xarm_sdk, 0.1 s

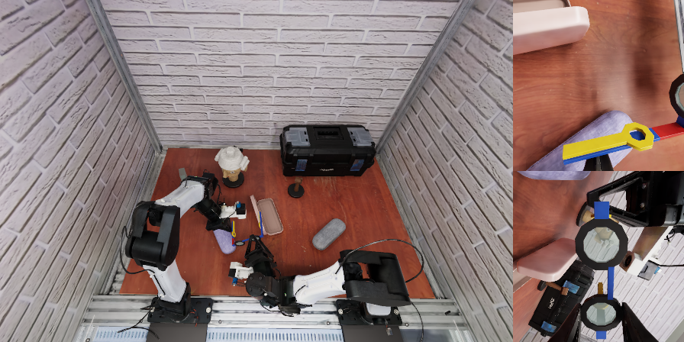R 188 66 143, 97 23 -13, 0 50 87, 37. L 257 165 83, -20 -50 -84, -98 3 22, 0. Camera -116 73 900, 62 -1 -78, 1 -100 2
right.set_servo_cartesian([187.9, 65.7, 143.3, 98.7, 28.7, 107.4])
right.set_gripper_position(345)
left.set_servo_cartesian([256.9, 165.4, 82.8, 165.5, -29.8, -84.5])
left.set_gripper_position(0)

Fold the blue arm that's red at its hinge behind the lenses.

right.set_servo_cartesian([188.1, 65.4, 143.2, 98.7, 28.7, 107.3])
right.set_gripper_position(214)
left.set_servo_cartesian([258.4, 135.2, 98.0, 165.7, -29.1, -84.1])
